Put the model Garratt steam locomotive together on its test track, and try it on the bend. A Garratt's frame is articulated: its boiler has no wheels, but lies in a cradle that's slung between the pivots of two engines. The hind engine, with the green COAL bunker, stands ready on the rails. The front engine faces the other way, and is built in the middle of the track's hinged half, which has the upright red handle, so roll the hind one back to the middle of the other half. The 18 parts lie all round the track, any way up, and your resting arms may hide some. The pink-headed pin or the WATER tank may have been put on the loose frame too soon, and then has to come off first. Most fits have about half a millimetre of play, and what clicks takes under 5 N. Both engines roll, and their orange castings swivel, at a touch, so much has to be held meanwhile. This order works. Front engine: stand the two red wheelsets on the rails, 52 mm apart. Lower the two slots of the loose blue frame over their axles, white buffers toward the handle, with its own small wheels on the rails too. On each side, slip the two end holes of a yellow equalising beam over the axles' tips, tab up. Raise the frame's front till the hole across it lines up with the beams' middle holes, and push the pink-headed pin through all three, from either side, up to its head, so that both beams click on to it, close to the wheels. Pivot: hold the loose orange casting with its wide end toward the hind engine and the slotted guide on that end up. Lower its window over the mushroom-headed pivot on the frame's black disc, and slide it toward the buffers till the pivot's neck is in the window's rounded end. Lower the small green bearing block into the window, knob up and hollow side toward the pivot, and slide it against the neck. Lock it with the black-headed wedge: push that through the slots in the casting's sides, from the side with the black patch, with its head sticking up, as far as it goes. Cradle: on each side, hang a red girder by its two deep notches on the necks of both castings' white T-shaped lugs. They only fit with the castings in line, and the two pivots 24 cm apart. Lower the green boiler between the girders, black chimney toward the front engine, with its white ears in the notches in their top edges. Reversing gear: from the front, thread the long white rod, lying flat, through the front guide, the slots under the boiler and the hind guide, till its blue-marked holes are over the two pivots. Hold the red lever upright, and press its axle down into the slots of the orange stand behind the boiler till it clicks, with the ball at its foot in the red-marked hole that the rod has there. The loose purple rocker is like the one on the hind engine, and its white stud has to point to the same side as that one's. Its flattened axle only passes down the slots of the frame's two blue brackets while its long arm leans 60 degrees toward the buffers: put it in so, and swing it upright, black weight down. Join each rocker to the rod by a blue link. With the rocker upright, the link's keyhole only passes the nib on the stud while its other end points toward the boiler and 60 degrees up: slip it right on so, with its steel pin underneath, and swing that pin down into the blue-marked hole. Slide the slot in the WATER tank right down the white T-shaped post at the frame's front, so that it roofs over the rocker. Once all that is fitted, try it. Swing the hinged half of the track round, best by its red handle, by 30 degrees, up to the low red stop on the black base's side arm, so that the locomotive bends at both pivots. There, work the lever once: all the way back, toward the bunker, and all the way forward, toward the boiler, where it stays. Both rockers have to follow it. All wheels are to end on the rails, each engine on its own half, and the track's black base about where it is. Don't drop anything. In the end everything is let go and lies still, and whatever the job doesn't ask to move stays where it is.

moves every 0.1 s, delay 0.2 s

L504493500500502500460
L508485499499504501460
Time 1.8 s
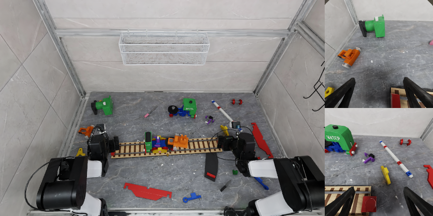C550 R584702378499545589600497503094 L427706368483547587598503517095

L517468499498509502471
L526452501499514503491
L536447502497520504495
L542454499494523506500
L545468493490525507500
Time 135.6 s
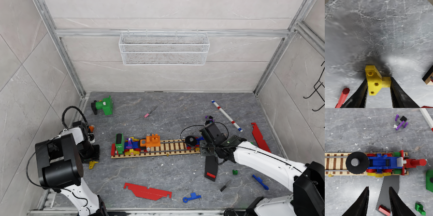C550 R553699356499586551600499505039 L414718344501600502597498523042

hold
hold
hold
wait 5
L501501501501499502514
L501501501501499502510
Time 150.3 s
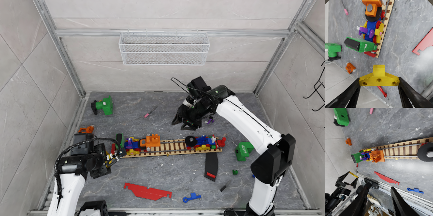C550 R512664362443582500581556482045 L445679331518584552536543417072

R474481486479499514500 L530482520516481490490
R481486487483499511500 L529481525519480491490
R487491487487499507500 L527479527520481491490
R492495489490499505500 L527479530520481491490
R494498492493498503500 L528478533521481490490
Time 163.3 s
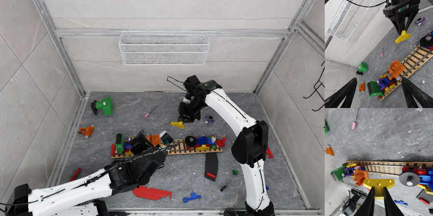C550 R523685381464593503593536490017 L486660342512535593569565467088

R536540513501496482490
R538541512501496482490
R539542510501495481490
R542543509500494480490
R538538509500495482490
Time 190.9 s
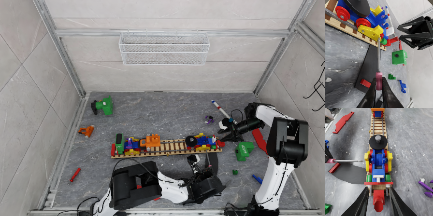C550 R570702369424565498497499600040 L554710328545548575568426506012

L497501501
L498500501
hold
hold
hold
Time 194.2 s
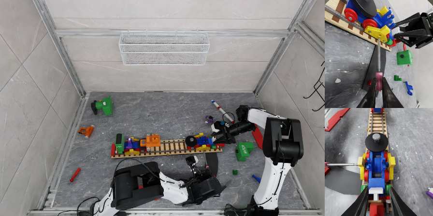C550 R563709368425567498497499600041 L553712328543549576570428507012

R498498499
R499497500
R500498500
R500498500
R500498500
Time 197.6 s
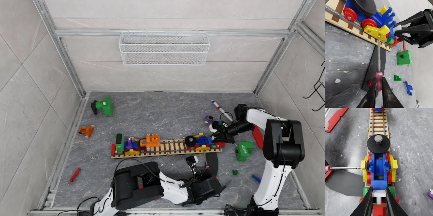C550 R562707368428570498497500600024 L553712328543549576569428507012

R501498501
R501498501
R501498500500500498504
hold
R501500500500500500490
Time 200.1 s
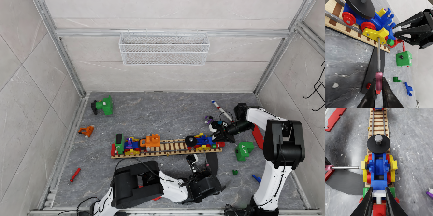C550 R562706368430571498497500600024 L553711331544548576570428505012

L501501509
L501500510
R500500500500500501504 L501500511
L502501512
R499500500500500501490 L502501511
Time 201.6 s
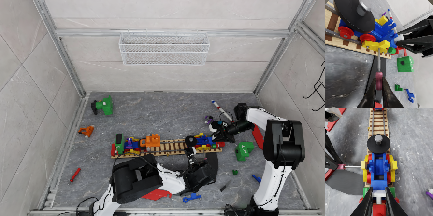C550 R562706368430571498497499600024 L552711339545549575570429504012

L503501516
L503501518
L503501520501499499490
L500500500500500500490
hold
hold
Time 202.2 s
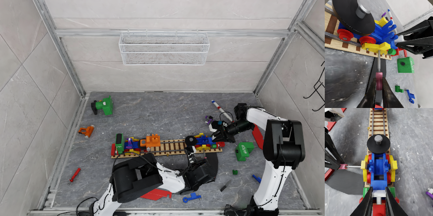C550 R562706368430571498497499600024 L552711339545549575570429504012

hold
R501501500 L499500504500499504490
R502501500500501501490 L499500506500499507490
R502501500 L500500508500499508490
R501502500500500502490 L500500509499498508490
R500502500500500502504 L500500510500498504490
L499500512500498500490
R500501500499500501490 L499501513501498494490
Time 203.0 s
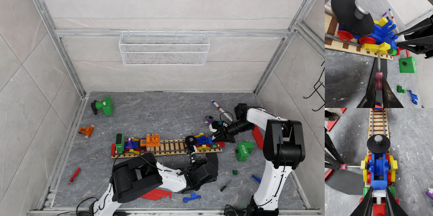C550 R562706368430571498497499600024 L552711340542552574574433504012

L500501514501498490490
L500500515501498487490
R500501500500500501504 L500500517501497486490
L500500517501497489490
R500500500500500501490 L500500518501497492490
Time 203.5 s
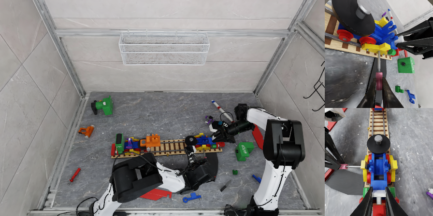C550 R562706368429571498497499600024 L552711340546548574569427504012

L501500516501498497490
L501500515500498500490
L501499516500498505490
R499500500500500500504 L501499516500498509490
L500500519500497511490
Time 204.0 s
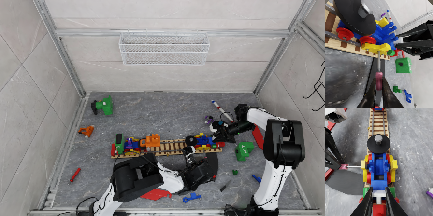C550 R562706368429570498497499600024 L552711340548547574567426504012

R499500501500500500490 L498500522500497511490
L497500522501497507490
L497500522501497504490
R499500500500500500504 L497500523501497498490
L497500525501497495490
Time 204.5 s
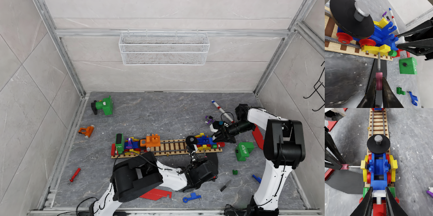C550 R563706368429570498497499600024 L552711341543552574574433505012

R499500500500500500490 L497500526502497491490
L497500527502497487490
L497499528502497486490
R499500500499500500504 L497499530502496487490
L498499528502496492490
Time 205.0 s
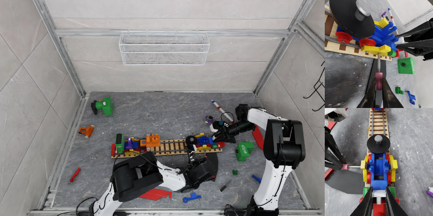C550 R563706368429570498497499600024 L552711341547549573569428504012

R499500500500500500490 L499499526502496495490
L498499524501497500490
L498499521501497505490
R500500500500500500504 L498499519501497506490
L498499518501497505490
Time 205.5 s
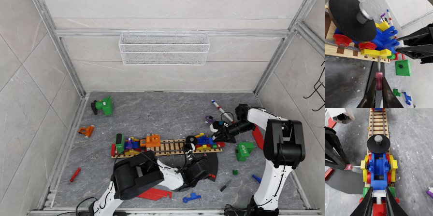C550 R563706368429570498497499600024 L552711343549547574566425504012

R500500500500500500490 L498499516501497503490
L498499515502497502490
L498499515502497501490
R500500500500500500504 L498499515502497501490
L499499514502497501490
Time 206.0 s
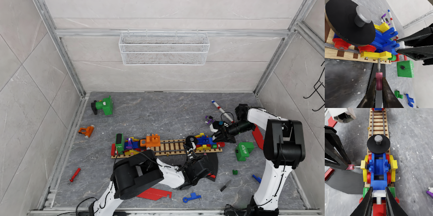C550 R563706368429570498497499600024 L552711344547549574569428504012

R500500500499500500490 L499499514501497500490
L497499515502496500490
L495498515502495500490
R500500501500500500504 L495498514502494500490
L494498513502493500490
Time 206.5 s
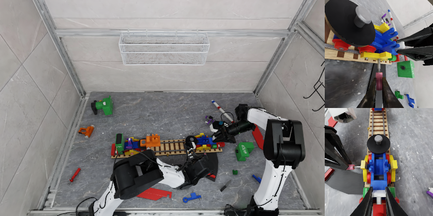C550 R563707368429570498497499600024 L552711345546549574569428505012

R501500501500500500490 L495498513502494504490
L496498513502495508490
L496498514502495508490
L496498514502495507490
R501499501501500499504 L496499513502496502490
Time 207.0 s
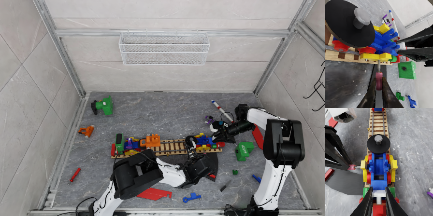C550 R562707368428570498497500600024 L552711345543552574573431506012

L496499513502497499490
R501500501501500499490 L497499512502497493490
L498500512502498489490
L498500511502498487490
R501500500501500499504 L499500511502498486490
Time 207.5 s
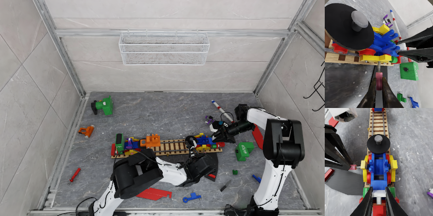C550 R562707368428570498497500600024 L552711346544552574572431506012

L500500510502498490490
R501499500500500499490 L501500509501499494490
L500500509501499500490
L500500508501499505490
R501500500500500499504 L501500508501499505490
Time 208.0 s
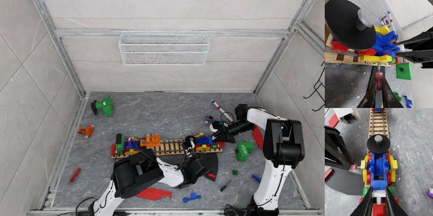C550 R562707368428570498497500600024 L552711346548548574566425505012

L500500508501499504490
R501500500501500499490 L500500507
L500500507
L500500507
R501500499500500499504 L500500507
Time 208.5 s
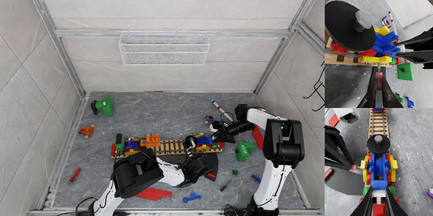C550 R562707368428570498497500600024 L552711347546549574568427505012

L500500507
R501500499500500499490 L500500507
L500496508502498500490
L500493509502497499490
R501500499500500500504 L500489510503496498490
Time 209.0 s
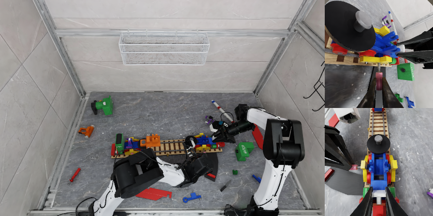C550 R562707368428570498497500600024 L552711347546549574569427505012

L501486510503495497490
R501500499500500500490 L501487510503495501490
L502488510502496505490
L501490511502496506490
R501500499500500500504 L500492511502497505490
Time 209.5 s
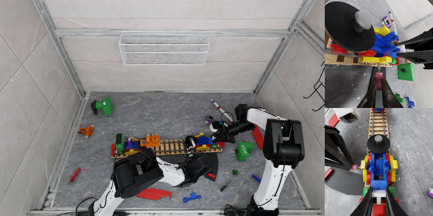C550 R562707368428570498497500600024 L552711347544551574571429506012

L499493510503497498490
R500500499500500500490 L498495510503498492490
L498496510502498488490
L498497510502498485490
R500500500500500500504 L498497509501498488490
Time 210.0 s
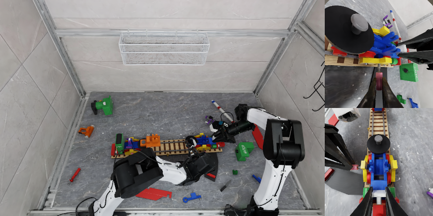C550 R562707368429570498497500600024 L552711347544551574571430506012

L499497509501498490490
R500500500500500500490 L500498508501498497490
L500497508501498503490
L500497508501498503490
R500500500500500500504 L500498508501498503490
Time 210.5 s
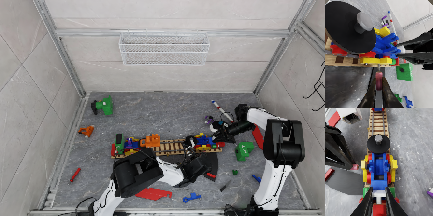C550 R562707368429570498497500600024 L552711347548548573567426505012

L500498507
R500500500500500500490 L500498507
L500498507
L500497507
R500500500500500500504 L500498507
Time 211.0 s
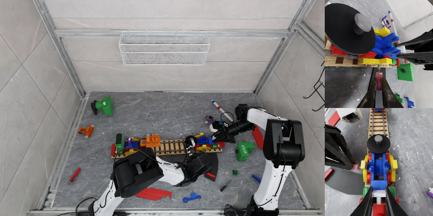C550 R562707368429570498497500600024 L552711347546550573569428505012

L500498506
R500500500500500500490 L500498505
L500498504
L500498502
R500500500500500500504 L500498501
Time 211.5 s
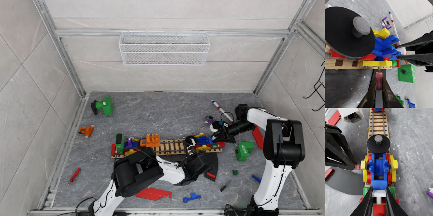C550 R562707368429570498497500600024 L552711349545550574570428506012

L500498501
R500500500500500500490 L500498500
L500498500
L500498500
R500500500500500500504 L500498500
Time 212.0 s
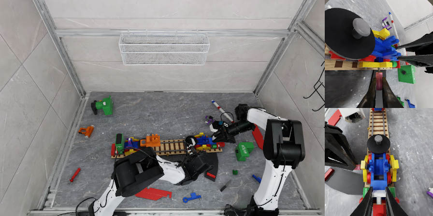C550 R562707368429570498497500600024 L552711349545550574569428506012

L500498500
R500500500500500500490 L500498500
L500498500
L500498500
R500500500500500500504
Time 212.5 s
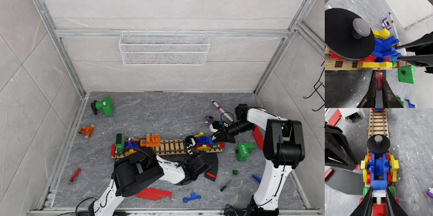C550 R562707368429570498497500600024 L552711349545550574569428506012

L500498500
R500500500500500500490
hold
R500500500500500500522
R500500500500500500522
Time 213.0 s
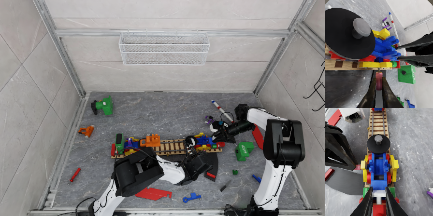C550 R562707368429570498497500600024 L552711349545550574569428506012

R500500500500500500516
L501498499
L501499499
L501499499
L501499499
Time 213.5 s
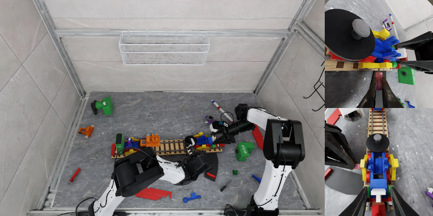C550 R562707368429570499497499600045 L551711349544549575569428506012

L501499499
L501499499
L501499499
L501499499
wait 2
L501499499
L501499499
L501499499
L501499499
L501499499
L501499499
L501499499
L501499499
hold
L501499499
L501499499
L501499499
L501499499
L501499499
L501499499
R503498500 L501499499
R506496500
R509491501
R512488502
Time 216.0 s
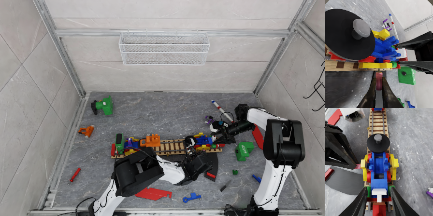C550 R562706367429570498497500600045 L551711349545549575569428506012

R516483505
R518480505
R516482504
R514485502
R510489501
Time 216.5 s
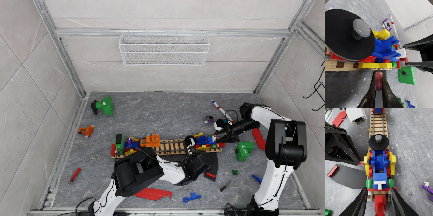C550 R567702368428569499498500600045 L551711349545549575569428506012

R509491501
R507493502
R506496502
R504497503
R504498503
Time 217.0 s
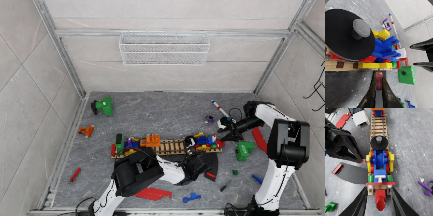C550 R569699368428569498497501600045 L551711349545549575569428506012

R504498504
R504498504
R504498503
R504500502
R503501500
hold
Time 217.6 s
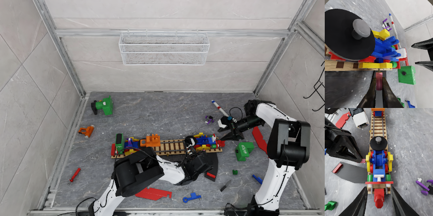C550 R570698368428569499497499600045 L551711349545549575569428506012

hold
hold
R495503500500500497540
R490504500500500495540
R484507500500500490530
